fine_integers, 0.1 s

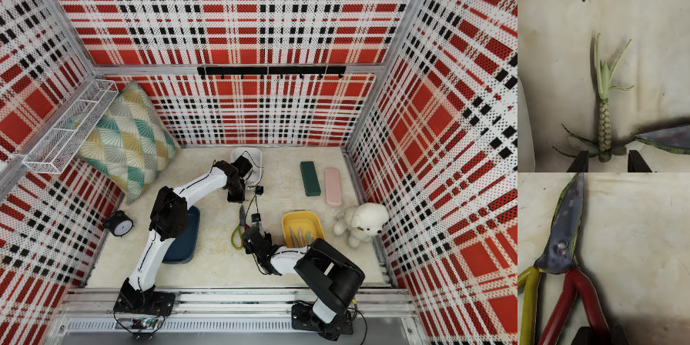R 271 -51 14, 66 28 -70, 29 -95 -10, 13. L 429 25 32, 12 -13 -98, -99 -5 -11, 25. Camera -72 -103 892, 61 5 -79, 8 -100 0
27118,-5142,1435,-26994,-3438,-11011,1329,42914,2471,3216,22504,-21587,2752,2472

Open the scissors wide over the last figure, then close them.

27094,-5151,1436,-27000,-3452,-10998,0,42187,1647,10616,24237,-17769,7214,3166
